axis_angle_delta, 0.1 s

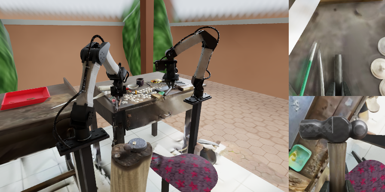R 151 -286 74, 15 -26 -95, -87 -49 -1, 20. L 340 40 14, 54 -23 -81, -41 -91 -2, 9. Camera -670 569 452, 75 -56 -36, -60 -80 0

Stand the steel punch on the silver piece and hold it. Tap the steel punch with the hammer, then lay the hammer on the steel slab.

right position: 0.0 0.0 0.0; gripper: 0.0
left position: 0.0 0.0 1.3; rotation: -0.99 -0.15 -0.05 0.2; gripper: 0.0
